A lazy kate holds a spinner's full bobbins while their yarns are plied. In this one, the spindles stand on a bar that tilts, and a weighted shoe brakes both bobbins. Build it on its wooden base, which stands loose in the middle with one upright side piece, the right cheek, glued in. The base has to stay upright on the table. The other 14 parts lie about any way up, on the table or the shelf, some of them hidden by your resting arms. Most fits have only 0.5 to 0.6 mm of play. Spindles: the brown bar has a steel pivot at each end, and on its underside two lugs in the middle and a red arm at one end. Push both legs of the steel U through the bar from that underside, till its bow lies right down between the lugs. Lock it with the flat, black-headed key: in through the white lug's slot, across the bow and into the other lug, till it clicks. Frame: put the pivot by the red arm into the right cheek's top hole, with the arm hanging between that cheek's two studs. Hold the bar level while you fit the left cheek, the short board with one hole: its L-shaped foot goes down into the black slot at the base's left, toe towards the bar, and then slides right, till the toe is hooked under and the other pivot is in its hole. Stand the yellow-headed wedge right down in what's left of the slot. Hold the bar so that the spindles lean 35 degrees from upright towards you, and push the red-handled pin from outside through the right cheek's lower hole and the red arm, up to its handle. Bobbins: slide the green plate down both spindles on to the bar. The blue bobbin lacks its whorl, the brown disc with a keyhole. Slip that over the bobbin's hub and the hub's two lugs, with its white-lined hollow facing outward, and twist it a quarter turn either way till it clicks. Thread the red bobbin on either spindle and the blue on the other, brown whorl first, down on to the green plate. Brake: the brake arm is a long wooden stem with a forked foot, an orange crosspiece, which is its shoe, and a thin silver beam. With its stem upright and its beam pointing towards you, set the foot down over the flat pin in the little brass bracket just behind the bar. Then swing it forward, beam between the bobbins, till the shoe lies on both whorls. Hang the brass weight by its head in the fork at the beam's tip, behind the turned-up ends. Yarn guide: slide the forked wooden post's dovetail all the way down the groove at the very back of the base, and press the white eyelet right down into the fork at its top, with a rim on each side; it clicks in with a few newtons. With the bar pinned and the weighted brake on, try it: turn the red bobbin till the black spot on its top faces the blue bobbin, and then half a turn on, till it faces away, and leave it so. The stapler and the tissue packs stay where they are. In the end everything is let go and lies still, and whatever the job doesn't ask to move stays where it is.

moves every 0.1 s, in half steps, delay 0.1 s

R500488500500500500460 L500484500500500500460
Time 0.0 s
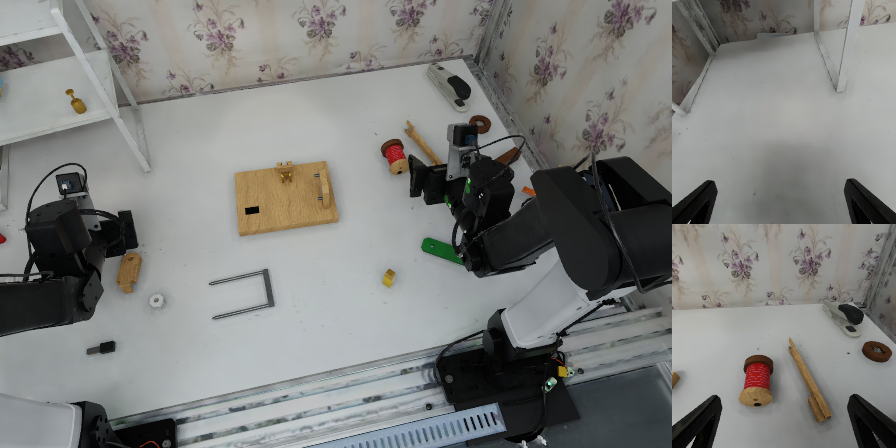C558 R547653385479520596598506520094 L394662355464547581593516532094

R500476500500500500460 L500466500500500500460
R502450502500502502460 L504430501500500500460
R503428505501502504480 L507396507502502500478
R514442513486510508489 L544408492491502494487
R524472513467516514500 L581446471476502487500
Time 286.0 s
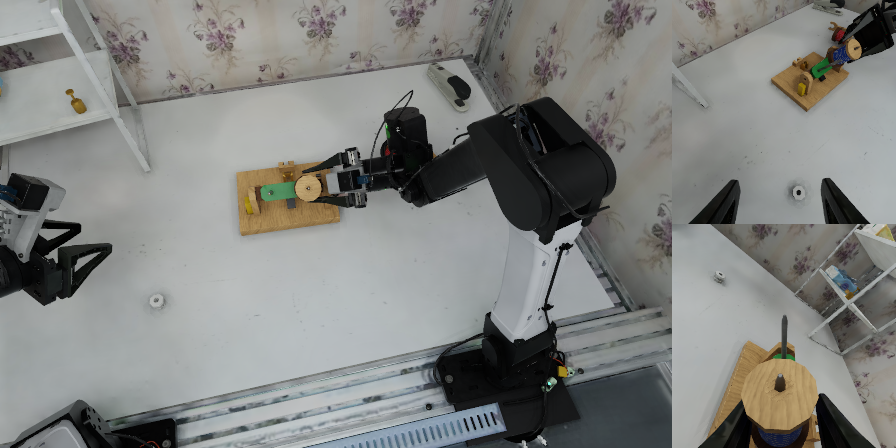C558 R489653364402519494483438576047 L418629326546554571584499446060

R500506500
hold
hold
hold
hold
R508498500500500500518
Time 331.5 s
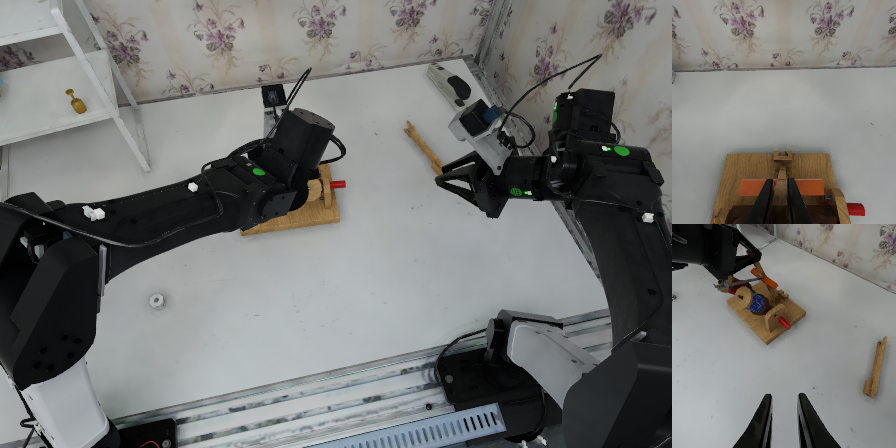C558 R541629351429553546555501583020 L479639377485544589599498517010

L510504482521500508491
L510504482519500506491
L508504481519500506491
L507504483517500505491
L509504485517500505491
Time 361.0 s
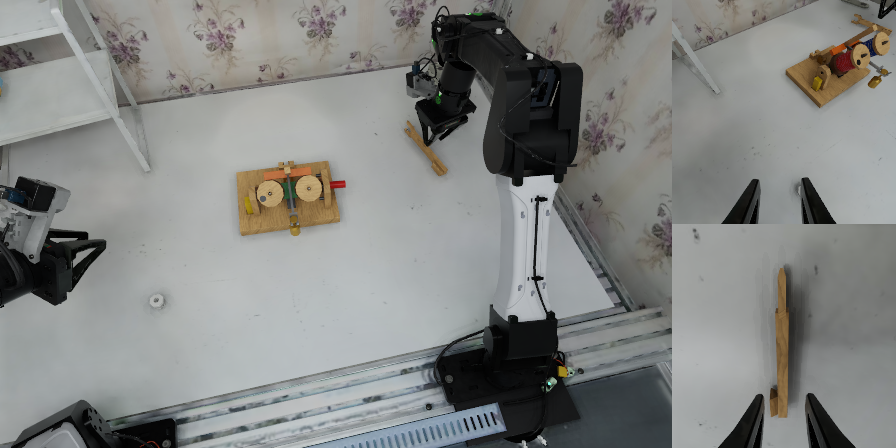C558 R552668406494600503587503548031 L416633327538557573589499455030

R498496502 L518472489509518496500
R498496502 L520472492509514498500
R498496502 L517472495509510498500
R500496502 L513472496509508498500
R500496502 L513474498507506495500
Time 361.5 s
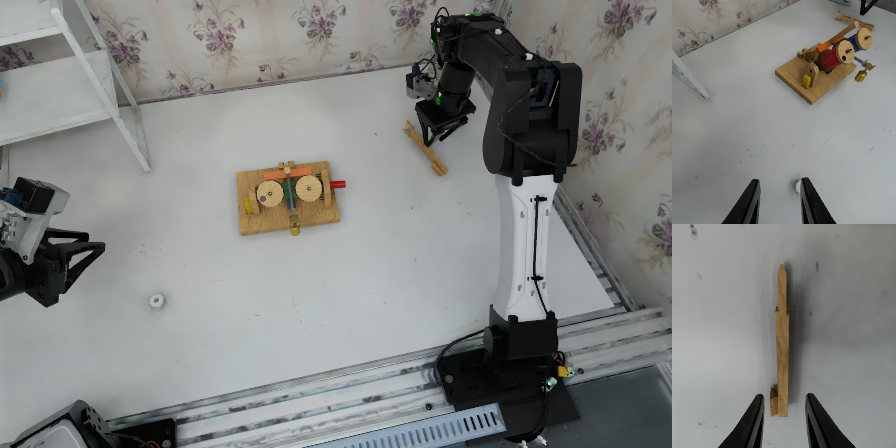C558 R552668406495600503587503548031 L417632326543557570585499448030

R500496502 L511478498507504495500
R500496502 L506484499
R500496502 L504492499
R500496502
R500496502
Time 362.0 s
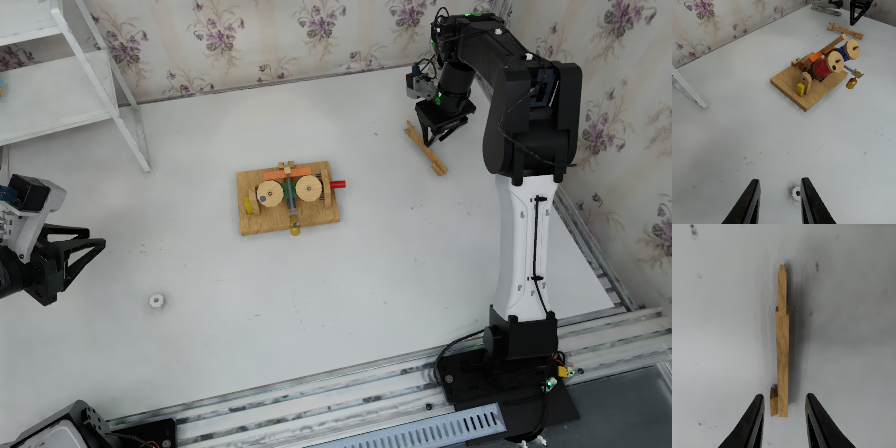C558 R552668406495600503587503548031 L419629326546553571584499446030

R500496502
R500496502
R497508504
R495520503
R495530503
R496538501
R496540501
R497532504
R497530504
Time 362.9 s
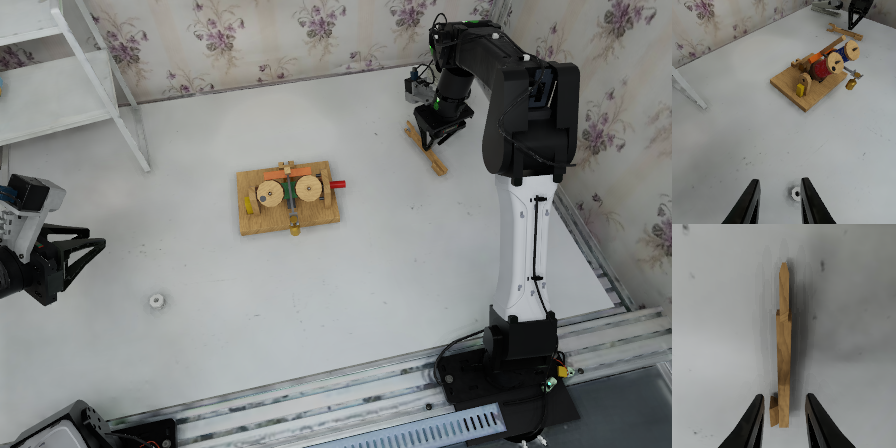C558 R552671406495600503587503549031 L419629326546553571584499446030

R498532502
R496538499
R496540497
R496540497
R498532498
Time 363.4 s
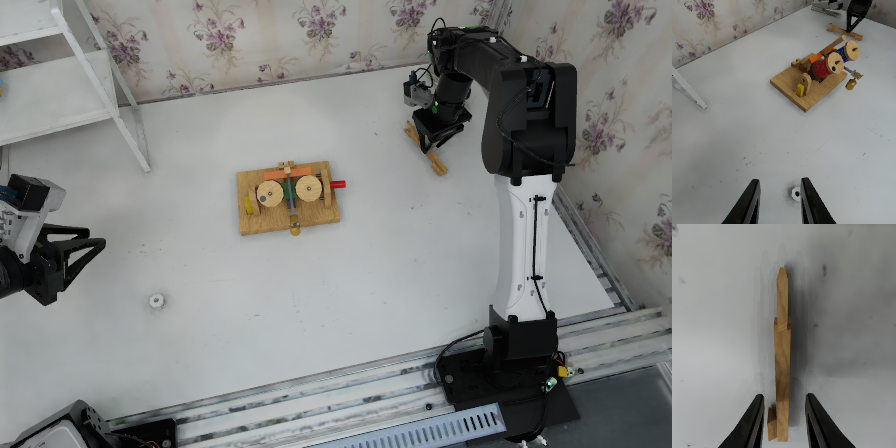C558 R551674407495600504587503549031 L419629326546553571584499446030

R498524498
R498520498
R498520498
R499520496
R499520496
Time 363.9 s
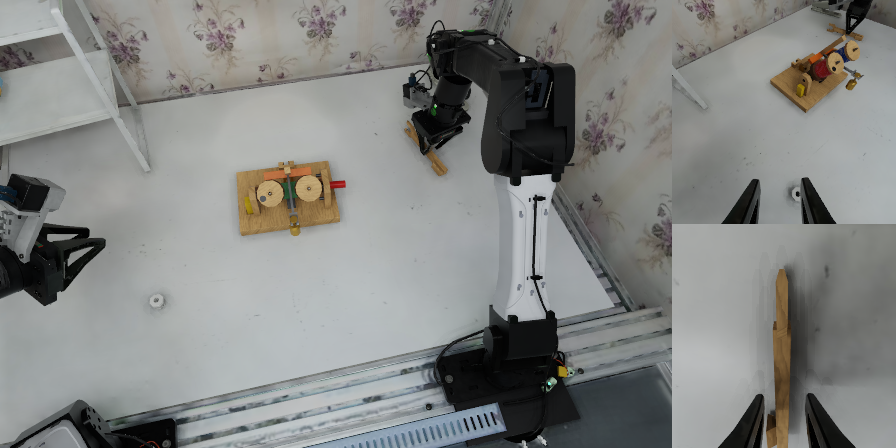C558 R551675407495600504587503549031 L419629326546553571584499446030

R499518496
R498512498
R498504500
hold
hold
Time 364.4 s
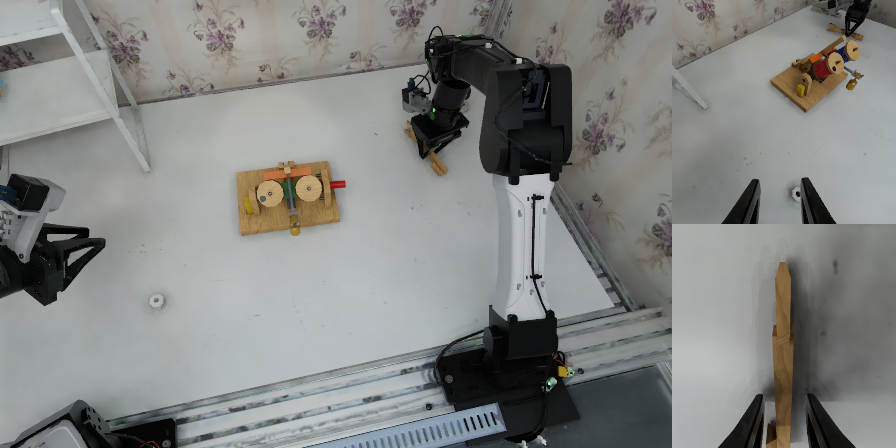C558 R551678406495600503587503548031 L418629326546553571584499446030

hold
R500498498500500502468
R500498500500500502468
R500498500502500502487
R500500498500500502491
R500500498500500502492
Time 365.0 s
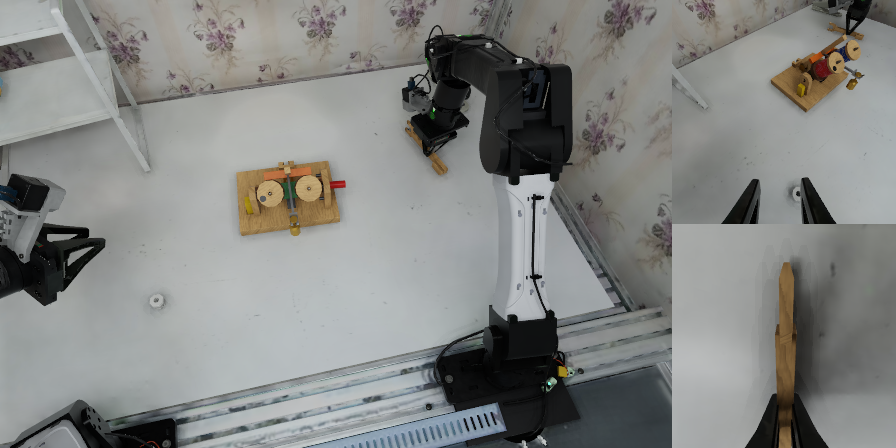C558 R551677407495600504588503548010 L418629326546553571584499446030

R500500498500500502492
hold
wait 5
R500486500
R500472502
R489452502503498505492
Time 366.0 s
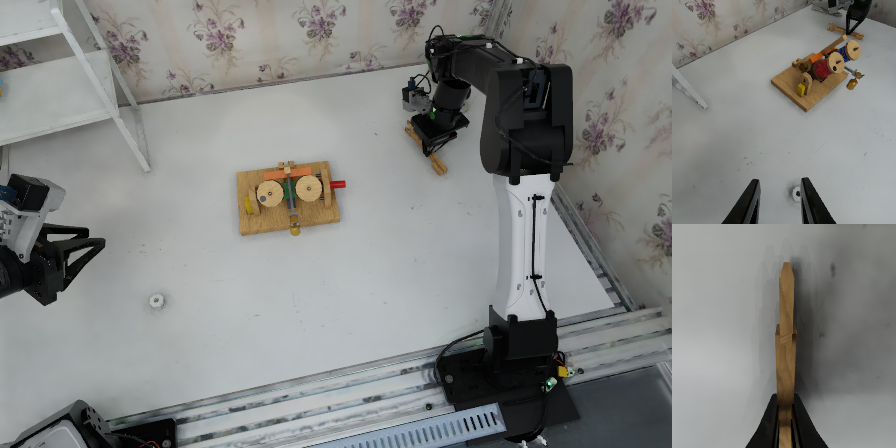C558 R551677406494600503588504548009 L418629326546553571584499446030

R481434502506494509492
R454406505518484524492
R429380507528474536492
R397360505539462550492
R374358500545454562492
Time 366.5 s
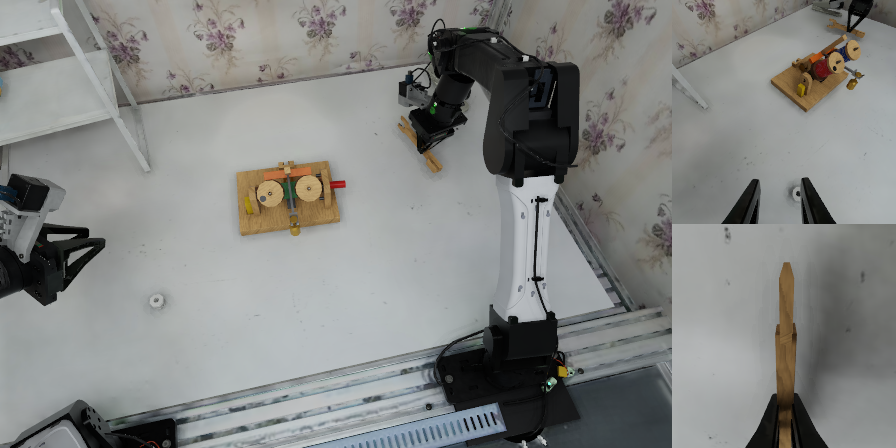C558 R545670404481598504584514553009 L418629326546553571584499446030

R360376497546448568492
R355390500547448572492
R357402503549448575492
R357404503551448575492
R355406504554448578492
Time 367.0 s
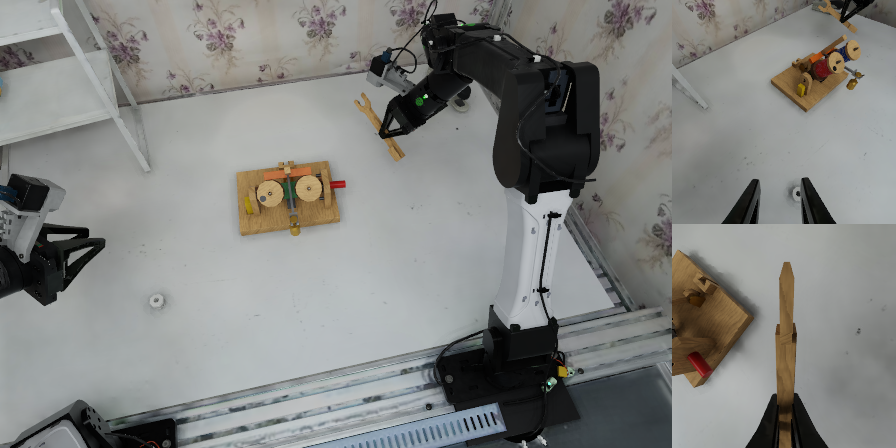C558 R520656399438578510554533578009 L418629326546553571584499446030

R354404506558448580492
R356412505560448581492
R360416506560450581492
R375432506555454576492
R387452507548458568492
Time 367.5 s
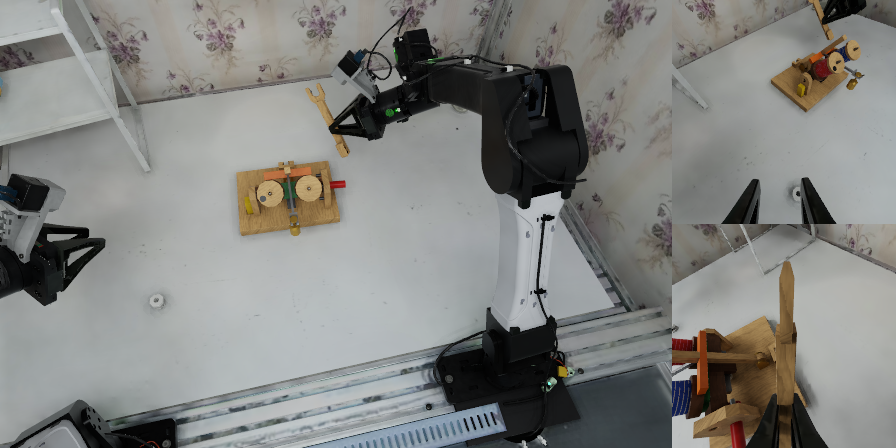C558 R497649397411545504518528594009 L418629326546553571584499446030

R409470507538466556492
R425472508533472549492
R442468507531478541492
R452468505528480534492
R461472501525484529492
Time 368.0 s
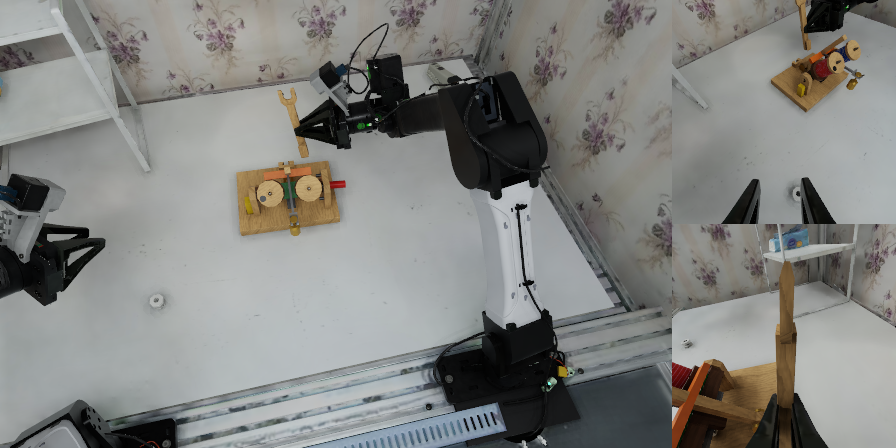C558 R482651397402516491494516599009 L418629326546553571584499446030

R465478499522486525492
R470482498520488522492
R472486499519490520492
R475498501517492516492
R481508504516496511492
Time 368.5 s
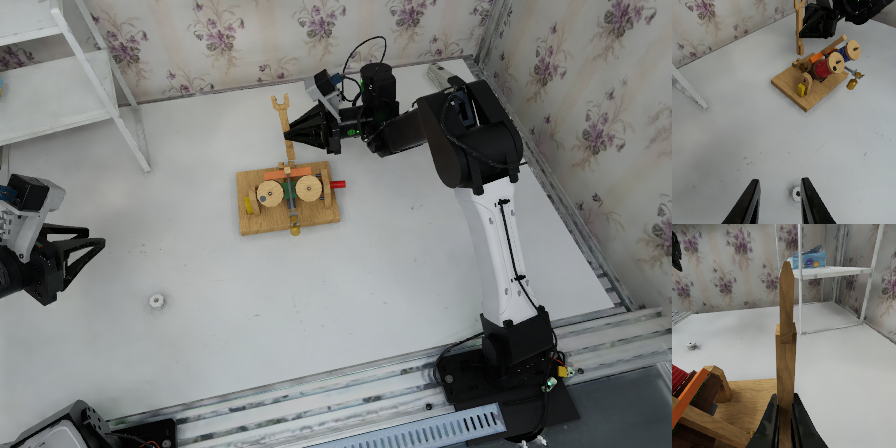C558 R477652395402505483484508598009 L418629326546553571584499446030

R484500507515498509492
R488488512513500509492
R488478512513502507492
R487478514511502506492
R487480514511502506492
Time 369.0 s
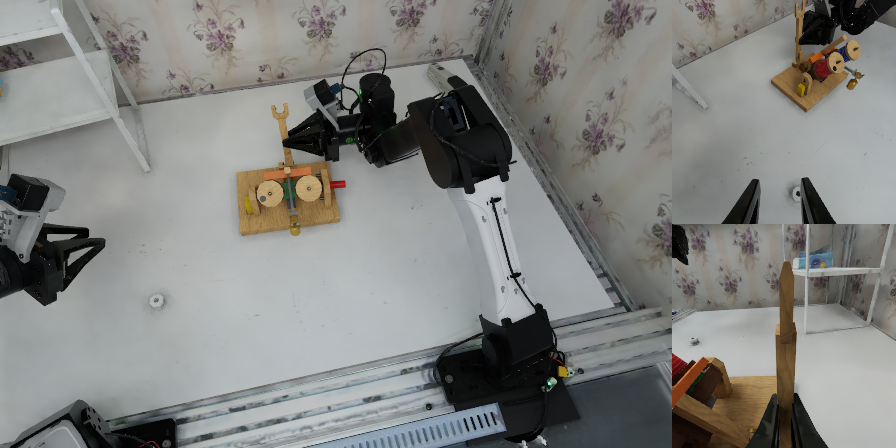C558 R476655394402503481481506598009 L418629326546553571584499446030

R487480514511502504492
R489484512509504504492
R494490509506504503492
R497496507
R499498506
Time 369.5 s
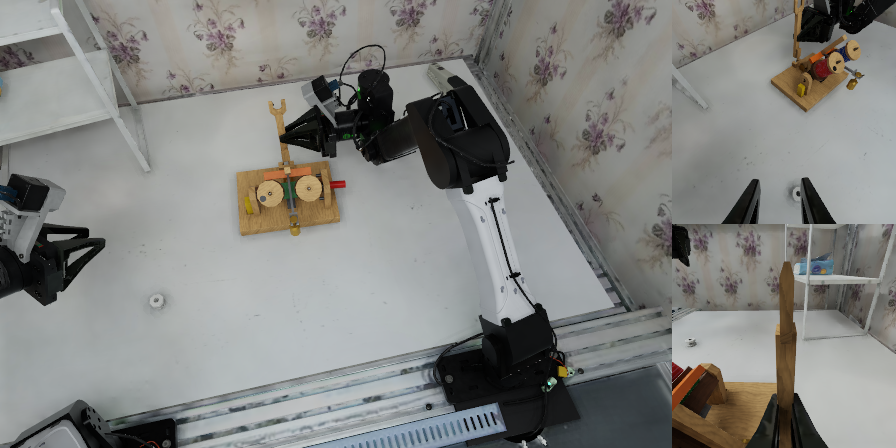C558 R475653395402501480480501598009 L418629326546553571584499446030

R499502506
R499502504
hold
hold
hold
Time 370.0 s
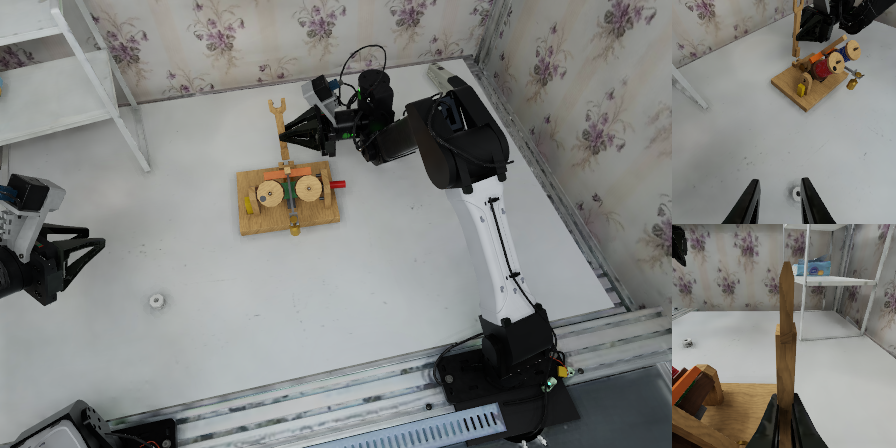C558 R475653396402501482482501598009 L418629326546553571584499446030

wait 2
R500506500
R500510500
R500512500
R500508500
R498504500
R500502500
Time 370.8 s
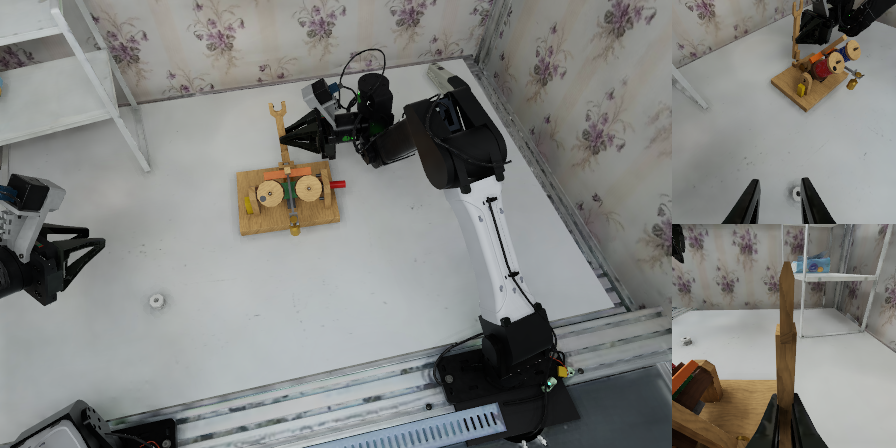C558 R475655396402501482482502598009 L418629326546553571584499446030

hold
hold
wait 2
R500502500
hold
R500504500
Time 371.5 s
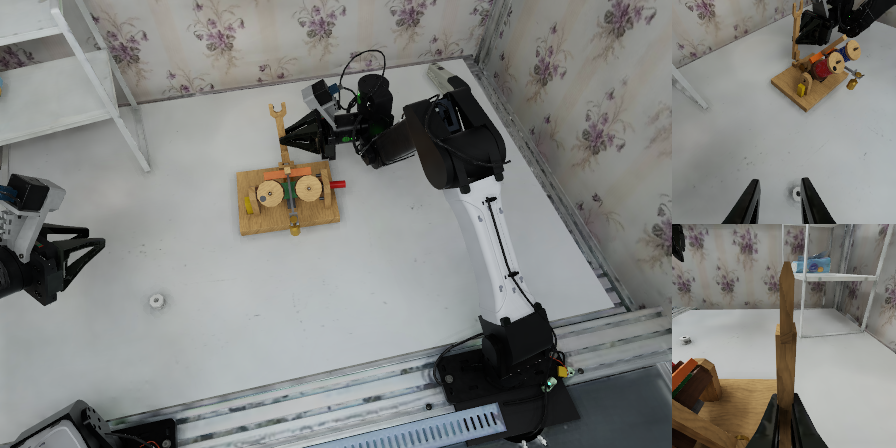C558 R475655396402501482482501598009 L418629326546553571584499446030

R500506500
R498506500
R498506500
R500504500
hold
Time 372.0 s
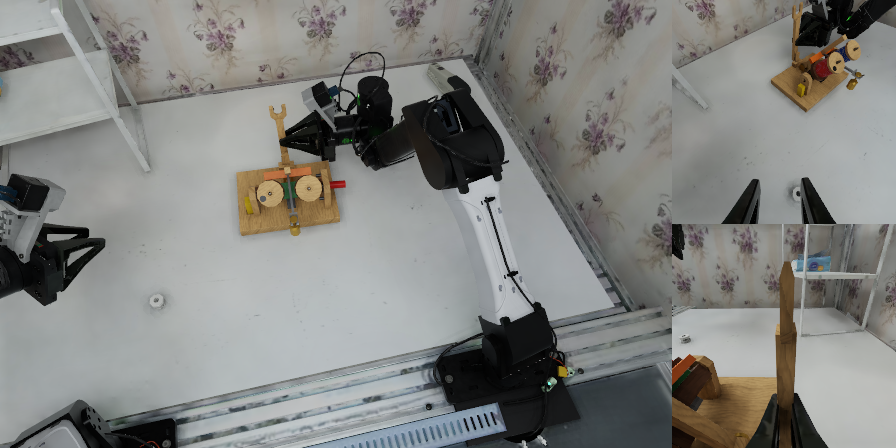C558 R475656396402501482482501598009 L418629326546553571584499446030

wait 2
R500504500
R500508500
R500512500
R500514500
R500514500
R500512500
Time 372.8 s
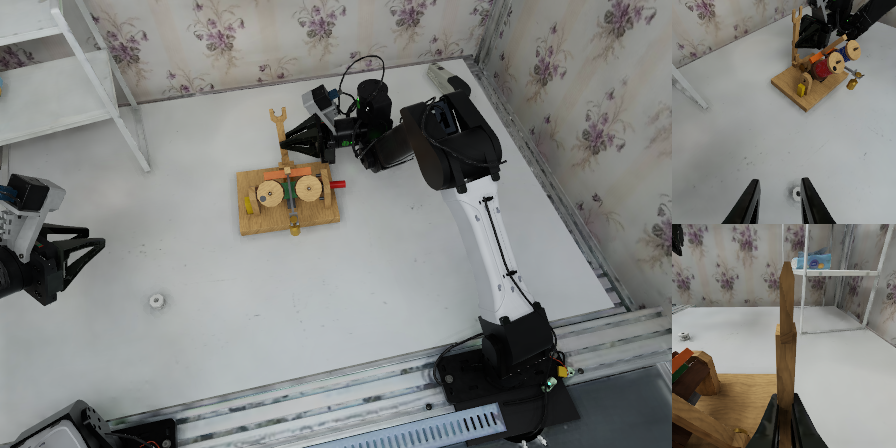C558 R475658396402501482482501598009 L418629326546553571584499446030

R500512500
R500512500
R500512500
R500512500
R500510500
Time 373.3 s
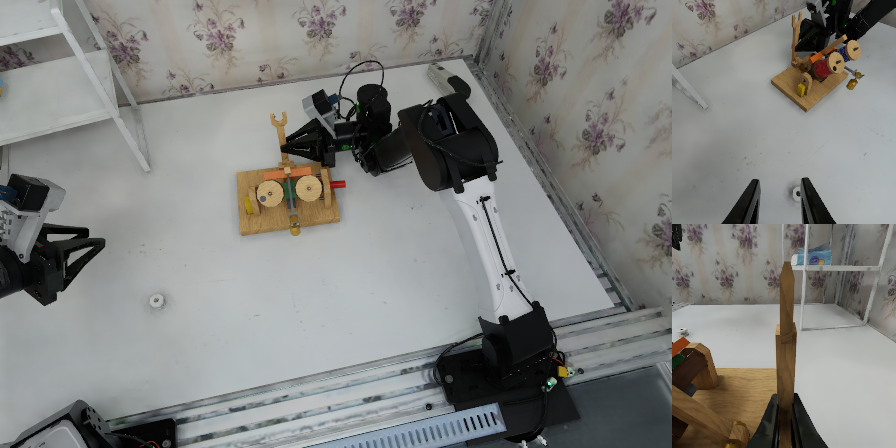C558 R475661396402501482482501598009 L418629326546553571584499446030

R500510498
R500508498
R500504498
hold
hold
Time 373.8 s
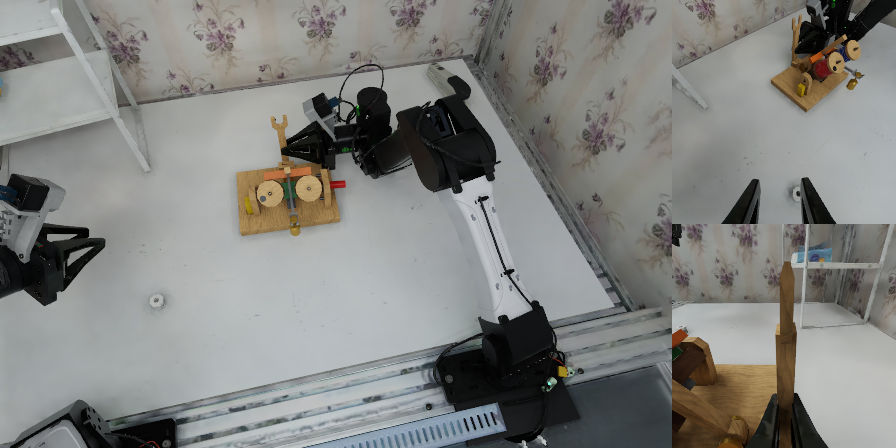C558 R475663396402501482482501598009 L418629326546553571584499446030

hold
R500502500500498500514
R500502500500498500514
R500502500500498500511
hold
hold
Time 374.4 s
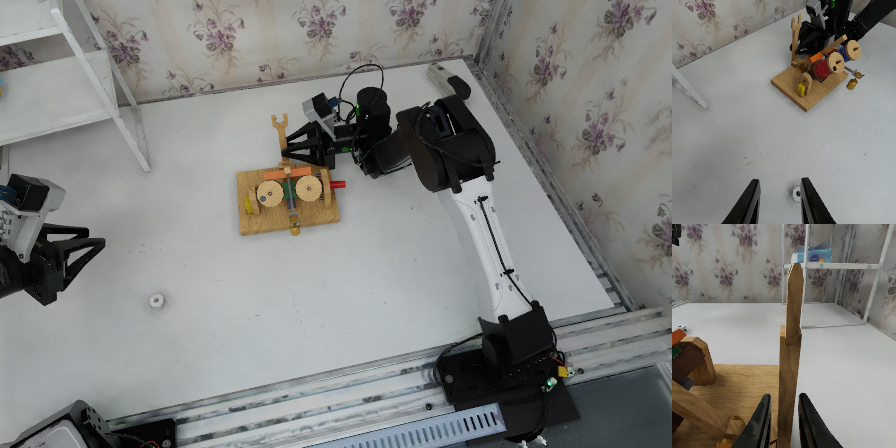C558 R474663396402501482482500598021 L418629326546553571584499446030

hold
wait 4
R522498504500500500522
R543496510500502500522
R547454511511500504512
R550414514523500508500
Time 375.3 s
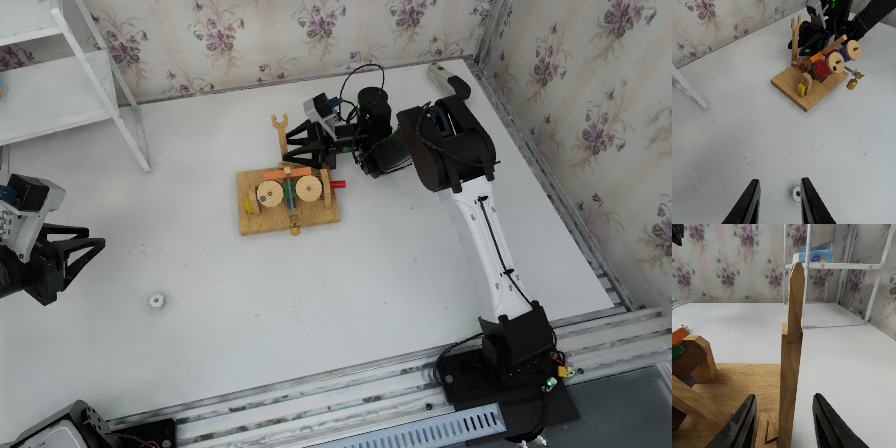C558 R477663396402501481481500598043 L418629326546553571584499446030

R540360506540500516500
R529312496555498521500
R524286482564498525500
R524284472566498525500
R530294463565500523500
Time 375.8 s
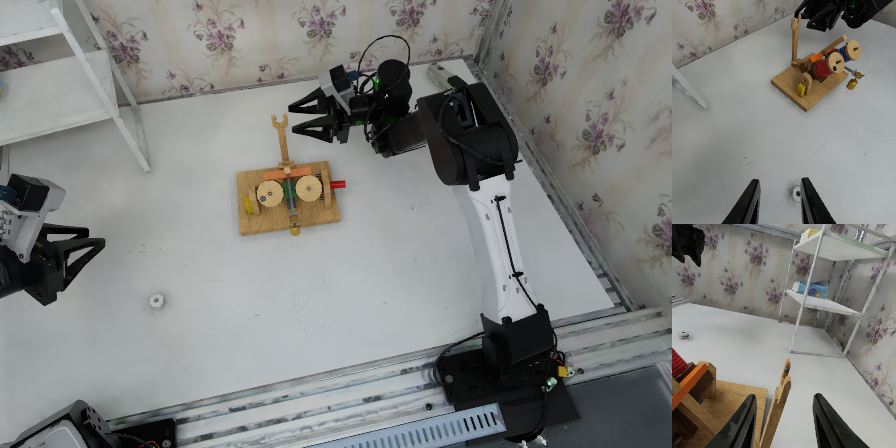C558 R481641397402497480481476595043 L418629326546553571584499446030

R533300457563500522500
R531302443563500524500
R529306432561500524500
R493338421538500526500
R458364414515498525500
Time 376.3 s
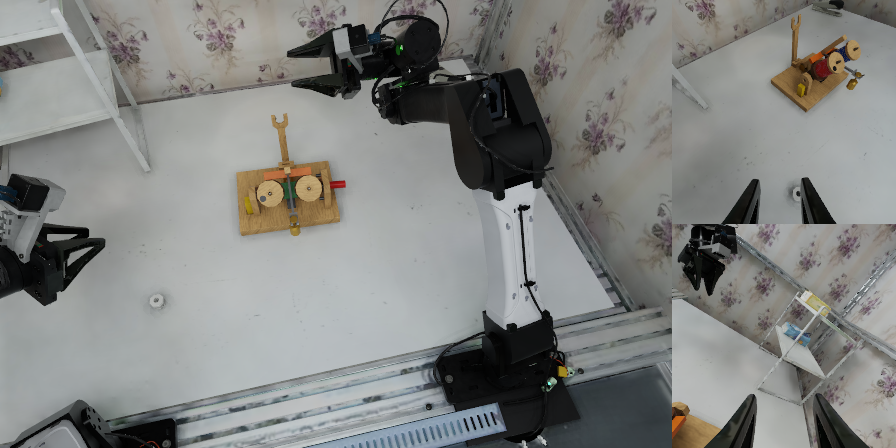C558 R484609389403492475485440579043 L418629326546553571584499446030

R409426423480500521500
R374484435451502513500
R367532452437510500500
R374554467434518491500
R388568470442526483500
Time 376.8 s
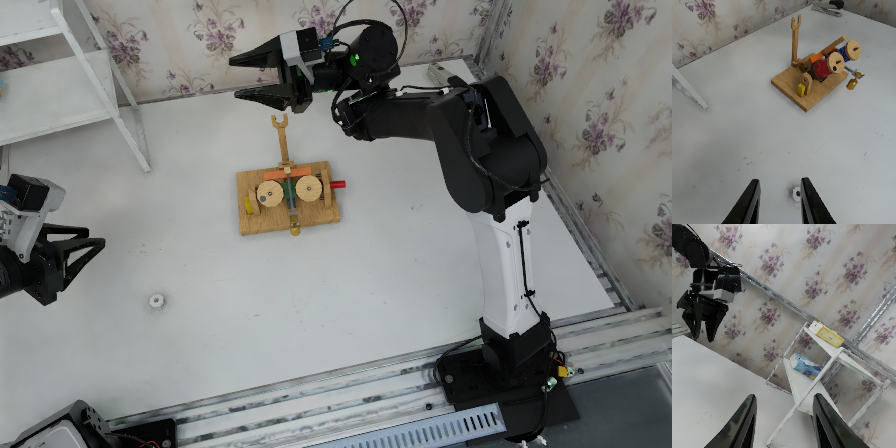C558 R460605370406482471481455587043 L418629326546553571584499446030

R397576466449528478500
R408586458457528471500
R418590449463526468500
R437592447472526466500
R451590448480524466500
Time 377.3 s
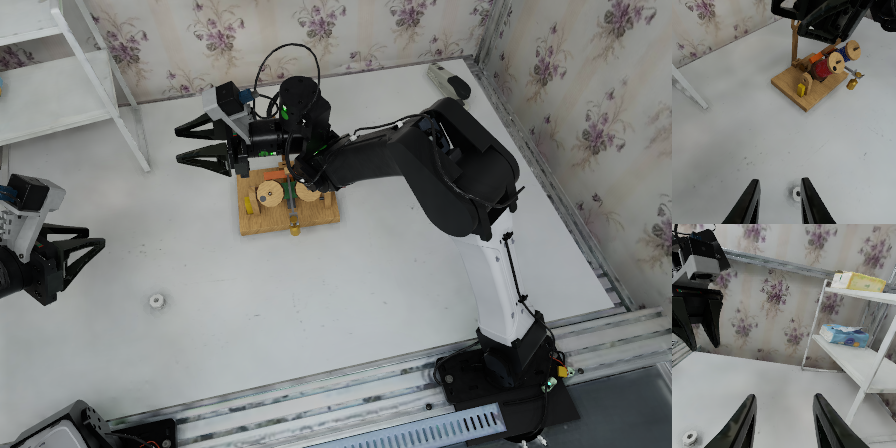C558 R439625355402494482482487598043 L418629326546553571584499446030

R465586448486522465500
R475580448492520466500
R486588438495516462500
R490596427498514459500
R500602416503512454500
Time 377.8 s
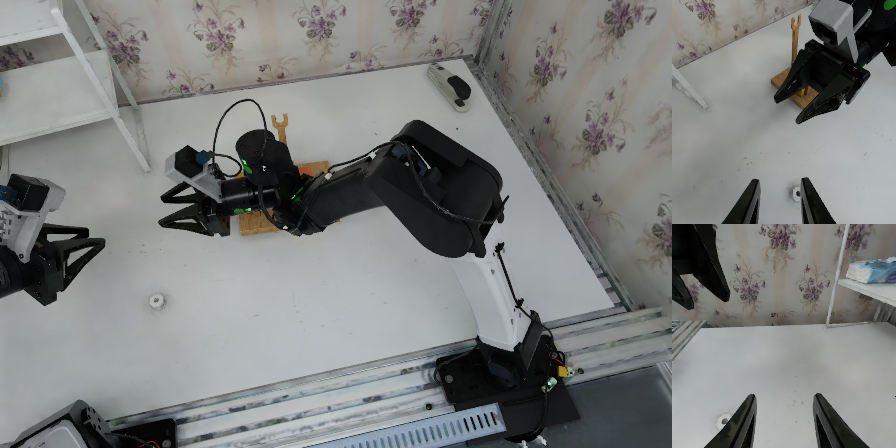C558 R433645342402516487487501599043 L418629326546553571584499446030

R509604412507510452500
R520596420511508455500
R527586432512506460500
R512560460512506472500
R494542478512506482500
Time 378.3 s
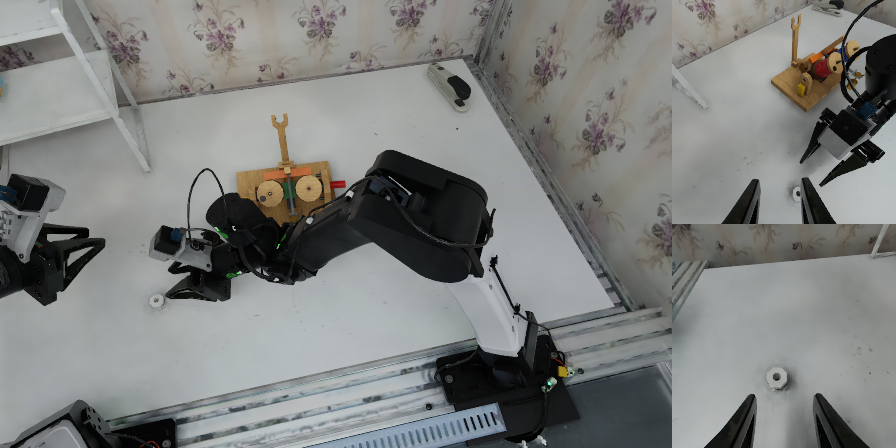C558 R433667322411544487488505599043 L418629326546553571584499446030

R490520498510506492500
R491510506509504496500
R498502510509502498500
R498496508508502500500
R498494508506500501500
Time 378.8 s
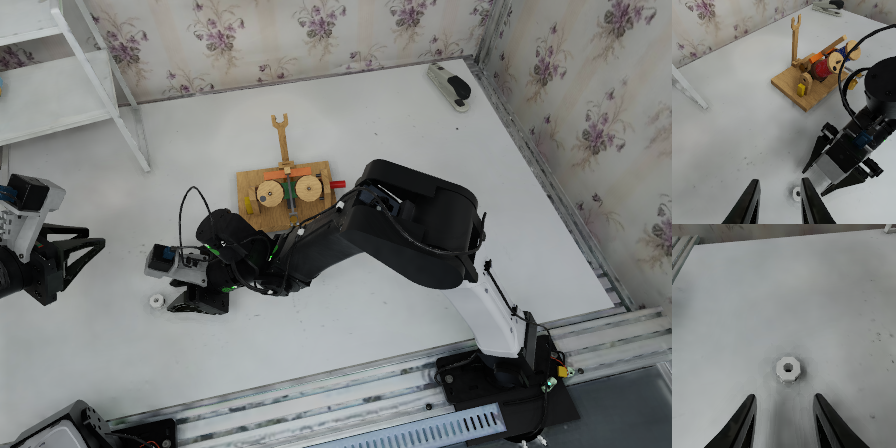C558 R432672320414550490491504599043 L418629326546553571584499446030

R499494506506500501500
R499494504
R499494504
R500494502
R500494502
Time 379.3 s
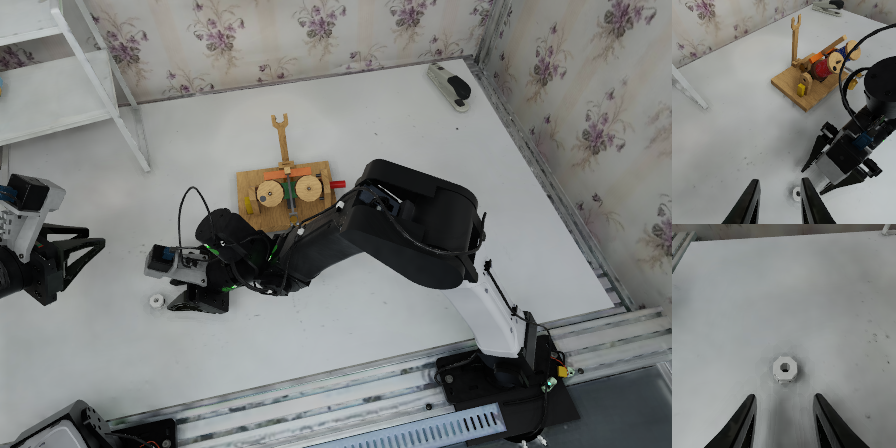C558 R432672321414551491491501600043 L418629326546553571584499446030

R500494502
R500494502
R500494500
R500494500
R500494500
R500494500
R500494500
R488500500
R478504498
R470512498
R473528495
R480544490497500495500
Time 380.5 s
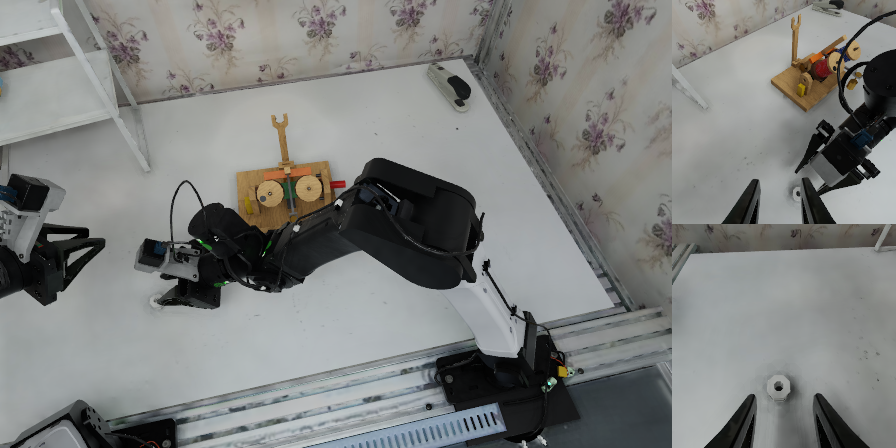C558 R428669322412548492490499600043 L418629326546553571584499446030

R490542490497500493500
R489534492
R487526495
R483528495
R485534493
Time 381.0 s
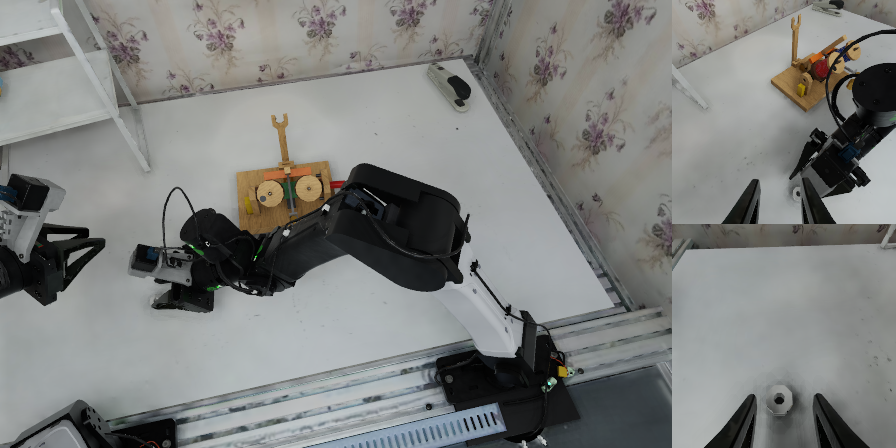C558 R425671321413548492490499599043 L418629326546553571584499446030

R487538491497500495500
R494536491495500495500
R497532493495500495500
R499526494497502495500
R499522494
